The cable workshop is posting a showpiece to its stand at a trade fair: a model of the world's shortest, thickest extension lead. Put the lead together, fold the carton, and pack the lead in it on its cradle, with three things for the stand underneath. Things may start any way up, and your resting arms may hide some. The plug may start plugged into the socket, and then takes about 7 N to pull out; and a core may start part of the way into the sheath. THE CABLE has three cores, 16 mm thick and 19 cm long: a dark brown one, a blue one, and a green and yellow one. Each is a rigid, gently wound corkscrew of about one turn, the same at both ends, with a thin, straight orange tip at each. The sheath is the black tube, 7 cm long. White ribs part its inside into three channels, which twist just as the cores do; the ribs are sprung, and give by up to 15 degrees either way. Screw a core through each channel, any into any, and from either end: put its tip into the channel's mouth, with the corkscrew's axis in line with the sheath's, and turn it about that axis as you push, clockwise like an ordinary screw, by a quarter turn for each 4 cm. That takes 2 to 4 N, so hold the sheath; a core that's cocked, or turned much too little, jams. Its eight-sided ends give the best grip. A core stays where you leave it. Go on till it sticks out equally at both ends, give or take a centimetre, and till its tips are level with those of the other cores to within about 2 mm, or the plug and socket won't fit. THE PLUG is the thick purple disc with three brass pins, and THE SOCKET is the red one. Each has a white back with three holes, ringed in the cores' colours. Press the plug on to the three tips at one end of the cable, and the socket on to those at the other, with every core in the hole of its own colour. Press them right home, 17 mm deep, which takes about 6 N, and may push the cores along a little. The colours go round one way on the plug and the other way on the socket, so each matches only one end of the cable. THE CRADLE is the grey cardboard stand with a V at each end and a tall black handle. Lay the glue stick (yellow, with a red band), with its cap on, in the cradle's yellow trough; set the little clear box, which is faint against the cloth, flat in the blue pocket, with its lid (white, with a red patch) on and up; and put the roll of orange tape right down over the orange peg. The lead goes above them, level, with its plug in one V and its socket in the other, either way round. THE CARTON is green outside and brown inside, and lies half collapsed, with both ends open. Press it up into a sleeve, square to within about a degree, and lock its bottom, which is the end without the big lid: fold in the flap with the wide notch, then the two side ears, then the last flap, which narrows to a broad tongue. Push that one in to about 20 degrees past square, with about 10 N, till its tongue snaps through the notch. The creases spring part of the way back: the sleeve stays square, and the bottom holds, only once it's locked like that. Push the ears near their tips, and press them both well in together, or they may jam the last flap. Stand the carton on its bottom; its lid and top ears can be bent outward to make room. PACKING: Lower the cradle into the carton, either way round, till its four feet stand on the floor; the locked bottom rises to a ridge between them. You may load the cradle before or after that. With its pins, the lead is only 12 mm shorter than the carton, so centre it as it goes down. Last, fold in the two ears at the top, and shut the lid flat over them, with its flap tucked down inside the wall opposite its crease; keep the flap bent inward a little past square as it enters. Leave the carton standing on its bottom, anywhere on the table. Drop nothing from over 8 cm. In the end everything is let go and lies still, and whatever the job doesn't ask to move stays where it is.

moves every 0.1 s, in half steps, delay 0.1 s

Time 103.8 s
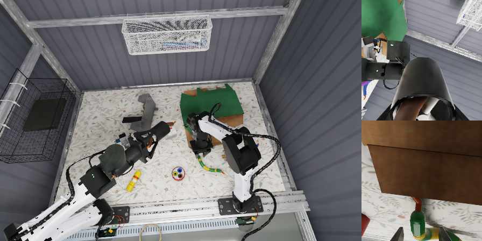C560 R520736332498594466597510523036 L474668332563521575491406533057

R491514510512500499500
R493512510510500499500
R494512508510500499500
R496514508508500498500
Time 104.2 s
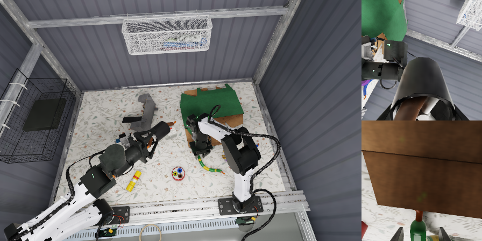C560 R520738332498594467597510523036 L474668332563521575491406533057

R496514506508500498500
R496510508508500498500
R496506508508500498500
R496502508506500498500
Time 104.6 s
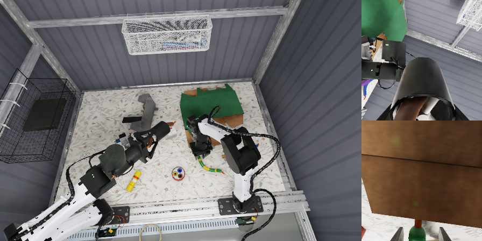C560 R520739332497595468597510523036 L474668332563521575491406533057

R496498506
R496498506
R496498506
R496498506
R496498506
R496498506
R496498506
R498498508
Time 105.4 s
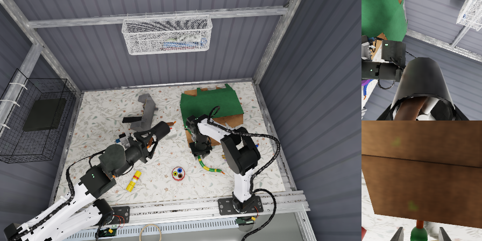C560 R519739331498595468597510523036 L474668332563521575491406533057

R500498508
R500498508
R498498508
R498498508
R498498508
R498498508
R498498508
R498498508
R498498506
